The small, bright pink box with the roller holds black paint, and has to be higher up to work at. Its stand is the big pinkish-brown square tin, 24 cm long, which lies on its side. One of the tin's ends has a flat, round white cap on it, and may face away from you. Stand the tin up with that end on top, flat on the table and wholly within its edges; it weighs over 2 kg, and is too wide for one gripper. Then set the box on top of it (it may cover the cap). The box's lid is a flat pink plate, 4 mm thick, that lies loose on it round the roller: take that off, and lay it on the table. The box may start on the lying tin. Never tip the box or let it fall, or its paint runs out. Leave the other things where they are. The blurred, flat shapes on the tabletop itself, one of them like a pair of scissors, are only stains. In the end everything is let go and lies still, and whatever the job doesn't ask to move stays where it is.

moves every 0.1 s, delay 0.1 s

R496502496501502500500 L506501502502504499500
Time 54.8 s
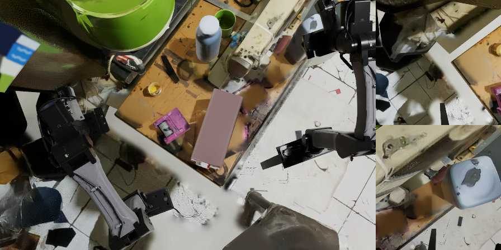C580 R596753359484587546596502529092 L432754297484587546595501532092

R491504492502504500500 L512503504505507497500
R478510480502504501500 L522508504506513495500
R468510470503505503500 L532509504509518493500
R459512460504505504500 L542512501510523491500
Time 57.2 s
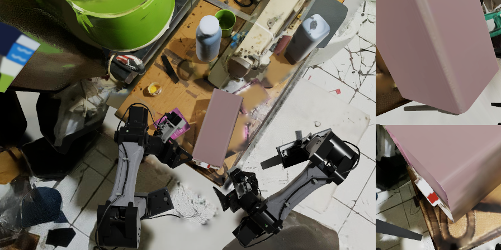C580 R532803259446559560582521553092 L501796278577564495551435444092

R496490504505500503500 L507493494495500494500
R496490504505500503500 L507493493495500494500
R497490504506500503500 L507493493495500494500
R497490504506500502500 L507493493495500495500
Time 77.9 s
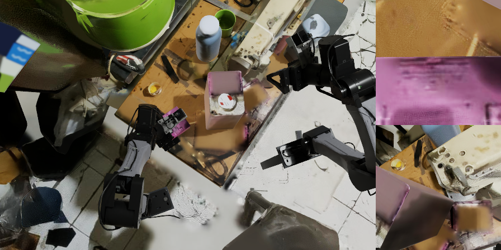C580 R567755334439572534577542548093 L489828306543583535556506417093

L505499501497501496495
L505499500497501496490
L504499500497501496490
L504499500497501496495
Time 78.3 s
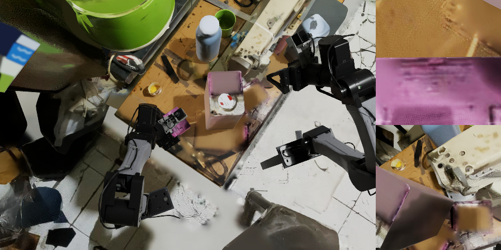C580 R567755334439572534577542548093 L489828306543583535556506417089

L504499500497501496495
L505499500497501496495
L505499500497501496505
L505499500497501496500
L505499500497501496500
L505499500497501496500
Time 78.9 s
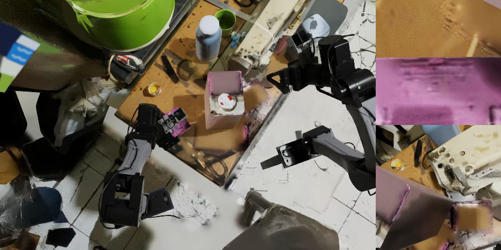C580 R567755334439572534577542548093 L489828306544583535556506417089

L504499500497501497500
L502500498497501498500
L501500498
L501500497
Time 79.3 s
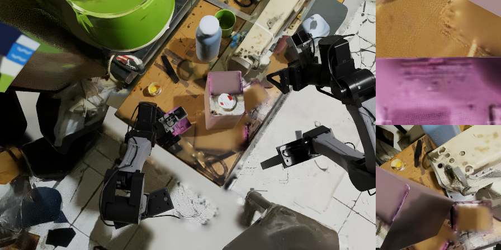C580 R567755334439572534577542548093 L490827306546582533555503417089

L501500497
L500501497
L501501497
L501500497
L500501497
L500500497
L501501497
L501501497
L501501497
L500500497
L500500497
L501500497
L501500497
L500501497
L500501497
L501500497
L502493499499501499500
L502486500500501498500
L502478500
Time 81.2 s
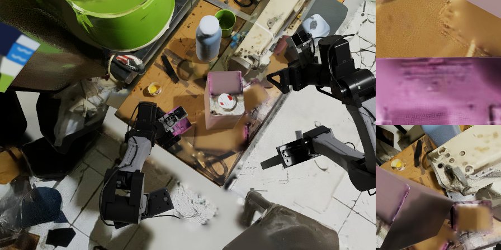C580 R567755334439572534577542548093 L490827306546583531555501416089

L502470501501500498500
L500458502502499499500
L499448503503497499500
L498437505504495499500
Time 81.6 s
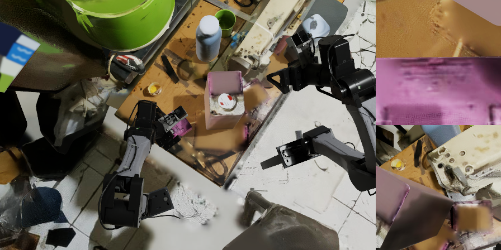C580 R567755334439572534577542548093 L490820304547584528555497417089

L497433504503493500500
L496427504502490500500
L494424503502488501500
L494425504501486503500
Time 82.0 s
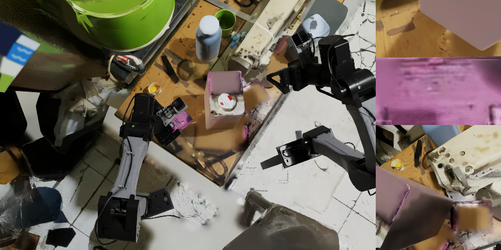C580 R567755334439572534577542548093 L491800307546583532561496421089

L494427505500485504500
L497428506501483504500
L500428507502481504500
L507432509503479504500
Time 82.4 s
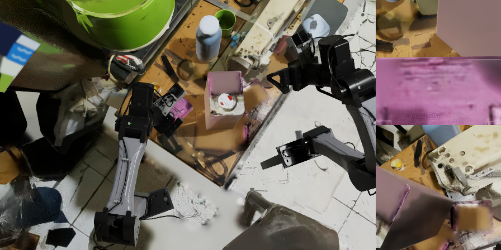C580 R567755334439572534577542548093 L492777310541583539571497430089

L511435513504477504500
L523445517505476503500
L531450520507475502500
L543461523509476500500
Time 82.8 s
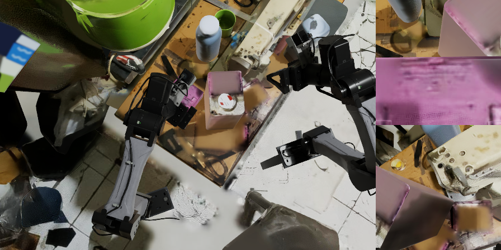C580 R567755334439572534577542548093 L503759313534583544580498441089

L551467527511477499500
L554477528512480497500
L555482529513482496500
L543492526513486497500
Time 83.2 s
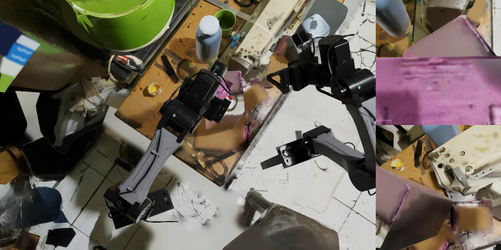C580 R567755334439572534577542548093 L524758315529584545586498449089

L535496525513489497500
L519490523515491496500
L509483521517492494500
L502485520516493495500
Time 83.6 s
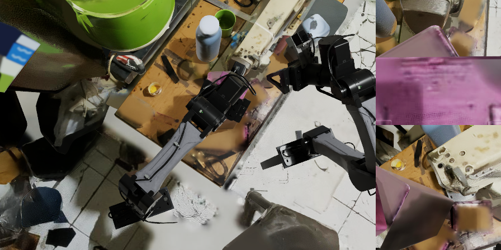C580 R567755334439572534577542548093 L533765316527585545588497452089

L499488517515494496500
L497487514514495497500
L495493510511496499500
L492499506507496502500
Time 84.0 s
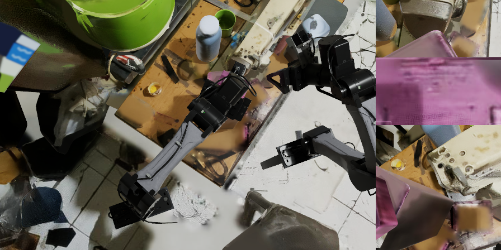C580 R567755334439572534577542548093 L534766318528583548588497453089

L490506503504496505500
L490506503503496505500
L490506503503496505500
L490505503504496505500
L491505503504496505500
L490505503503496505500
L490505503503496505500
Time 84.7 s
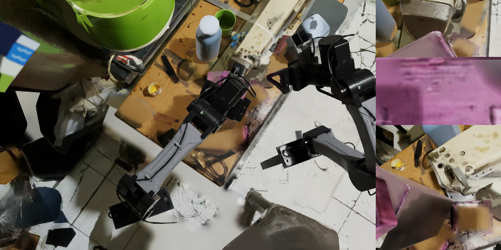C580 R567755334439572534577542548093 L534766318528583548588498453089

L490505503503496505500
L490505503503496504500
L490505503503496505500
L490505503503496505500
L490505503503496504500
L490505503503496505500
L490505503503496505500
L490505503503496504500
L490505503503496504500
L490505503503496505500
L490505503503496505500
L490505503503496505500
L490505503503496504500
L490505503503496505500
L491505503503496504500
L490505503503496505514
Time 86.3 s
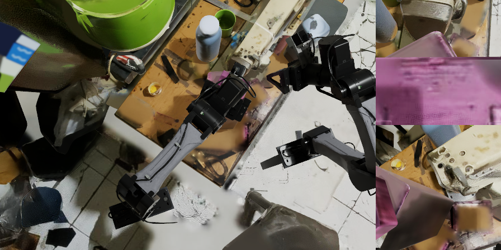C580 R567755334439572534577542548093 L534766318528583549588498453089

L490505503503496504500
L491503503503497504500
L492499505504497503500
L493496505505497503500
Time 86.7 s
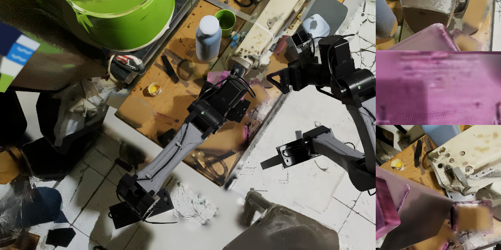C580 R567755334439572534577542548093 L533769317527584548588498453092

L493496505505497503500
L493495505504497503500
L493494505504497503500
L493492506505497503500
L494489507505497503500
L495484509505497502500
L496478511505497502500
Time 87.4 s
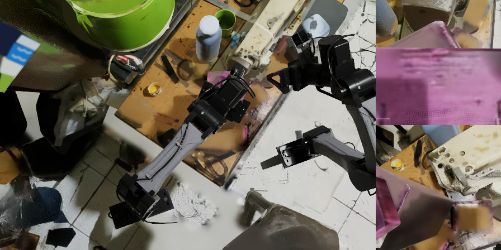C580 R567755334439572534577542548093 L533768317526584547588499453092

L497477513505497502500
L497480512504497503500
L496486509503498504500
L495489508503498504500
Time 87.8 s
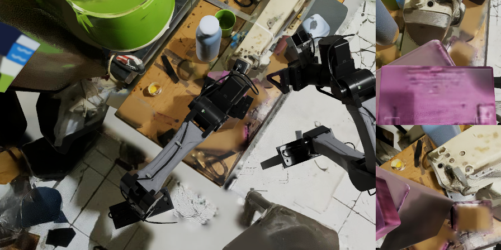C580 R567755334439572534577542548093 L535762319527583549588498453092

L494492507503498504500
L493494507503498504500
L494496507503498504500
L494497508503498503500
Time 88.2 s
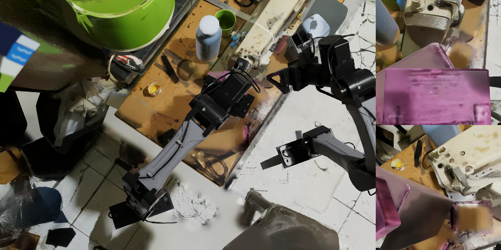C580 R567755334439572534577542548093 L535760318527583548588498453092

L494497508504498503500
L494496508504498503500
L494496508504498503500
L494496508504498503500
L494496508504498503500
L494496508504498503500
L495496508504498503500
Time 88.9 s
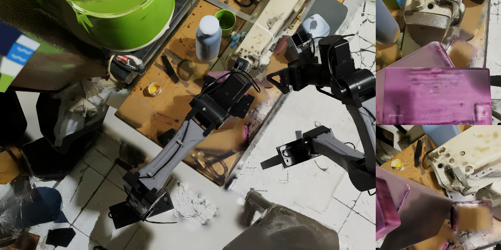C580 R567755334439572534577542548093 L534760319526583548589499454092

L495497507504498502500
L497499505502499502500
L497500503
L498499503
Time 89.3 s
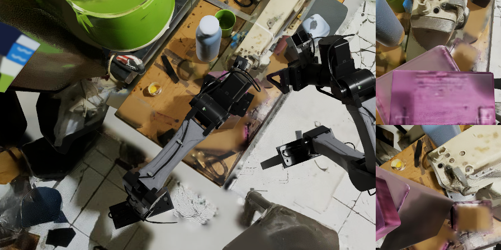C580 R567755334439572534577542548093 L534760320525583550589500455092

L498499503
L498499503
L497500503
L497500502
L498500502
L498500502
L498500501
L499500501
L498500501
L499500501
L500500501
L501500500
L501500500501500501495
L501500500501500501495
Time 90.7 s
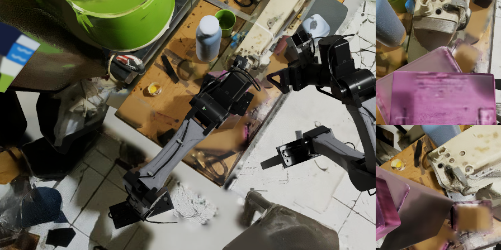C580 R567755334439572534577542548093 L534760320524583550589501455090

L501500500501500501494
L501500500501500501494
L501500500501500501495
L501500500501500501495
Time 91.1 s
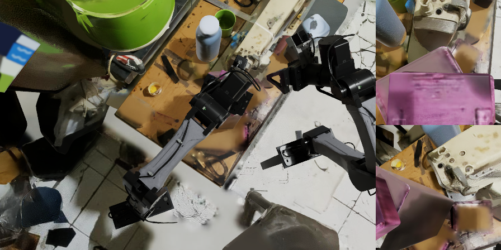C580 R567755334439572534577542548093 L534760320524583550589501455086

L501500500501500501507
hold
hold
hold
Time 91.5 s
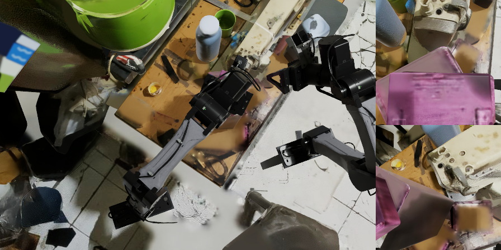C580 R567755334439572534577542548093 L534760320524583551589501455086

L497499499500499502500
L496499497498500503500
L495492497497500503500
L495484495497501502500
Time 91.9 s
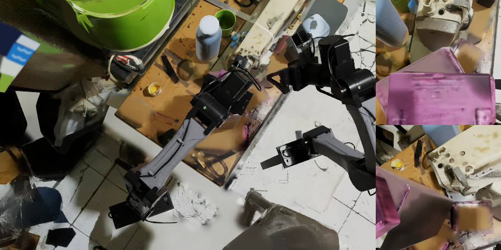C580 R567755334439572534577542548093 L533759321522584550590503456086

L487477492498502500500
L480474487499504499500
L468478486500505497500
L459476487503506494500
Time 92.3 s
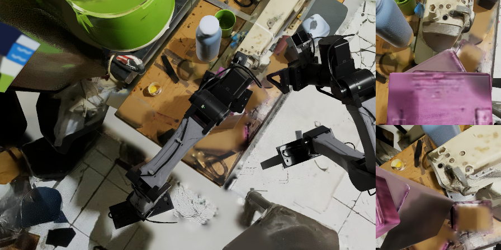C580 R567755334439572534577542548093 L529754321520584551590505456086

L447479482504508493500
L444481481506509492500
L448493486507510492500
L454504491508510492500
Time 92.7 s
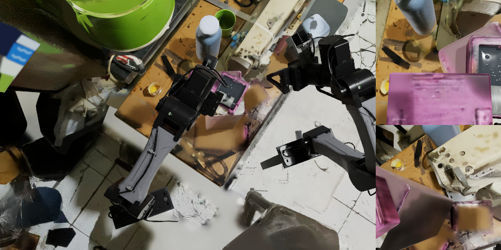C580 R567755334439572534577542548093 L506751317519583552590506457086

L464520498508510492500
L472529504509509492500
L486538509510509492500
L496542513512508492500
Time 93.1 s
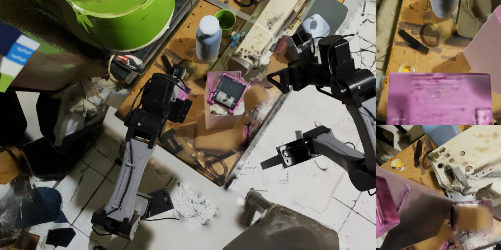C580 R567755334439572534577542548093 L489766315518584551590506458086

L508549515511508492500
L514553516511507492500
L518553516511506492500
L519552514512506492500
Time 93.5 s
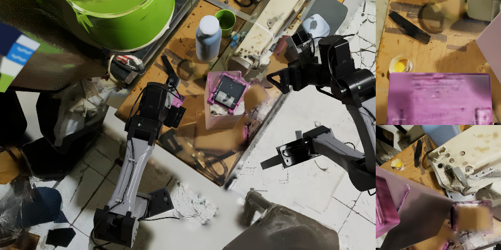C580 R567755334439572534577542548093 L487790316519585550590506456086

L520549512511506492500
L520550509510505492500
L519547506508505492500
L516544503507504493500
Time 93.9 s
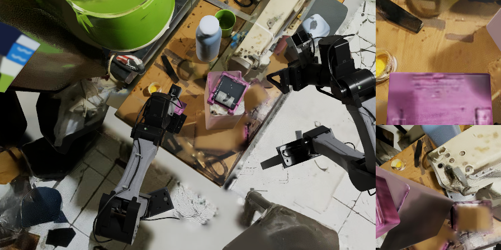C580 R567755334439572534577542548092 L489812315520584550589506454086

L513533503506504493500
L512527502506503493500
L511520502505503493500
L510516501504503493500
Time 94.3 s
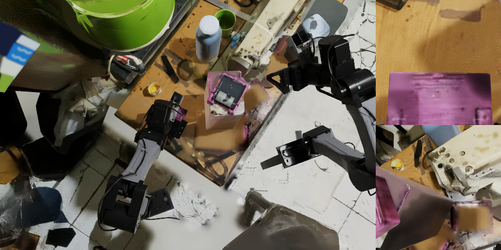C580 R567755334439572534577542548092 L489824314520584550588506454086

L510512500503503494500
L510510499503503494500
L510509498502503494500
L509508497501503494500
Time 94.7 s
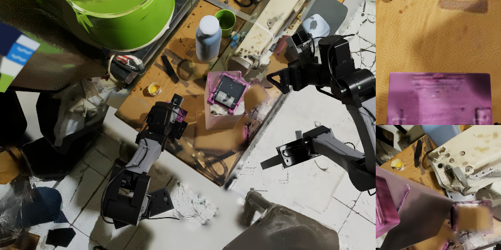C580 R567755334439572534577542548092 L489829315521584551588506454086

L509505496501502494500
L508504493499502495500
L507504491499502495500
L507504491499502495500
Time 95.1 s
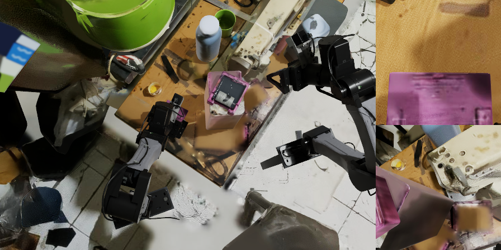C580 R567755334439572534577542548092 L490829316521583552588507454086

L508504491499502495500
L507504491499502495500
L507504491499502495500
L508504491499502495500
L508504491499502495500
L508504491499502495500
L508504491499502495500
L508504491498503495500
L507504491498502495500
L506504491497502496500
L505504491497502496500
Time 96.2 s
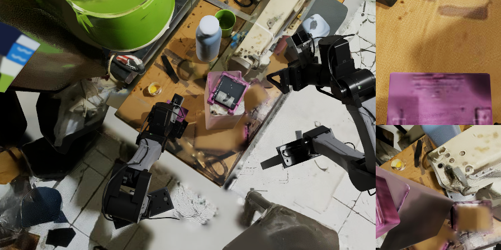C580 R567755334439572534577542548092 L490829316522582553588506454086

L503502495498501499514
L500500500500500500506
L500498496498501500500
L500496492496501499500
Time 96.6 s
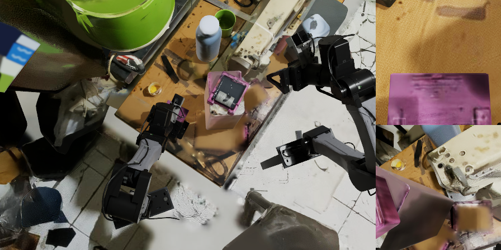C580 R567755334439572534577542548092 L490829316522582553588506454091

L497488490495500500500
L494480491496500502500
L492465490497500501500
L492453491499501500500
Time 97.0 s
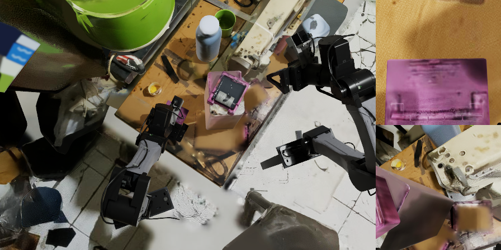C580 R567755334439572534577542548092 L489827312521585549588505453091

L491447491501502498500
L489448490
L491461492501502499500
L495470495502502499500
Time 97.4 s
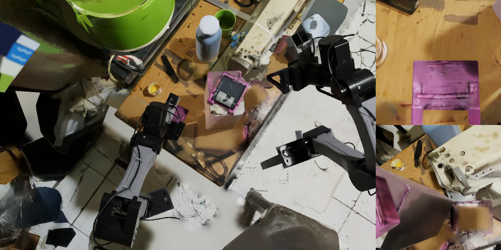C580 R567755334439572534577542548092 L486812312520583553589506455091

L499482496501503499500
L499486498501503499500
L501486501502503498500
L501484502503502498500
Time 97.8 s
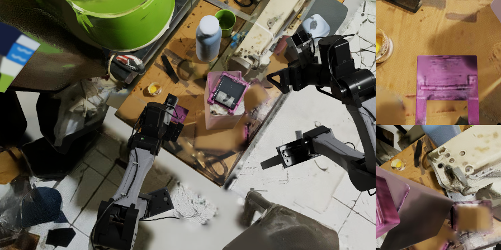C580 R567755334439572534577542548092 L485812310520584551589507455091

L502484503503502498500
L502484503503502498500
L502484503503502498500
L502484503503502498500
L502484503503502498500
L502485503503502498500
L502491501502502498500
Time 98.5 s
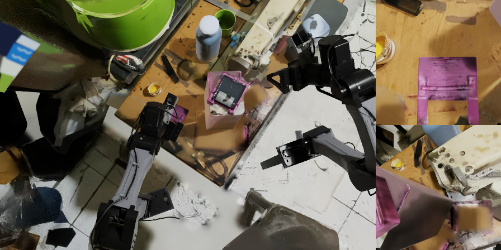C580 R567755334439572534577542548092 L485808311521582553589507454091

L501497500
hold
hold
hold
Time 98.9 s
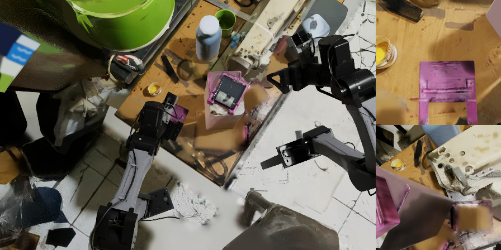C580 R567755334439572534577542548092 L486808311522582553588506454091

hold
hold
hold
hold
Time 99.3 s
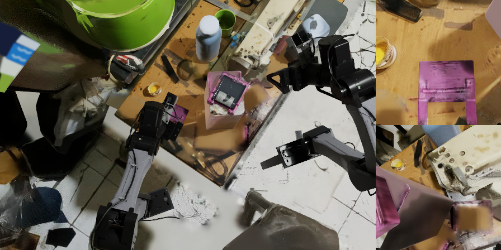C580 R567755334439572534577542548092 L486808311522582553588506453091

hold
hold
hold
hold
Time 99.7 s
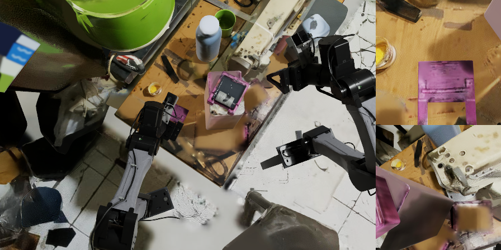C580 R567755334439572534577542548092 L486808311523582553588506453091

hold
hold
hold
hold
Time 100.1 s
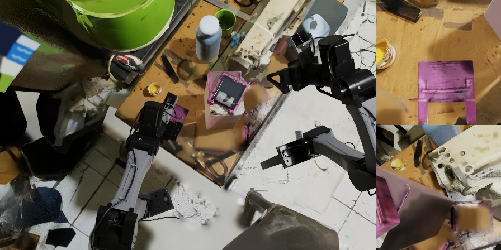C580 R567755334439572534577542548092 L486808311523582553588506453091

done
